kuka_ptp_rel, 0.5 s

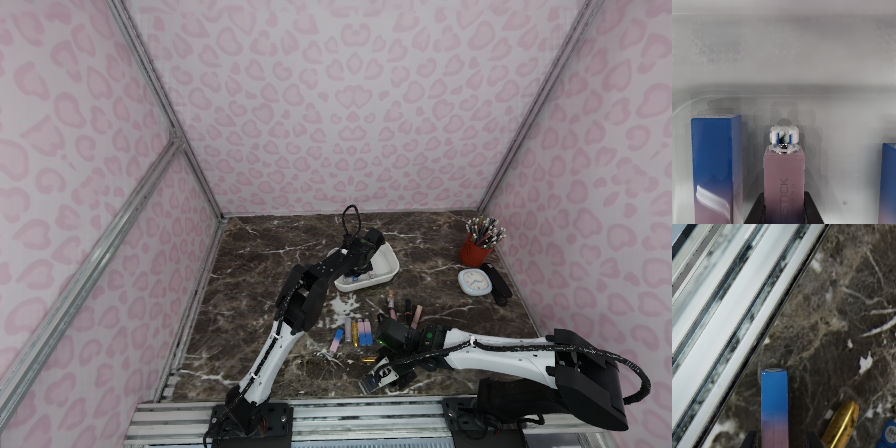R joints 61 78 38 -31 -16 -57, 89 -44 52, -10 41 -91, 86 49 13, 28. L joints -39 143 122 -57 -17 -52, 445 8 20, 33 9 -94, 26 -97 0, 19. Camera -90 77 893, 66 -1 -75, -2 -100 -1

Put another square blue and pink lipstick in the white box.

R: PTP_REL {A1 -0.15, A2 3.70, A3 0.91, A4 0.01, A5 0.08, A6 -0.68}
R: GRIP(28.1)
L: PTP_REL {A1 0.12, A2 -0.84, A3 -1.23, A4 1.04, A5 0.30, A6 0.55}
L: GRIP(34.0)
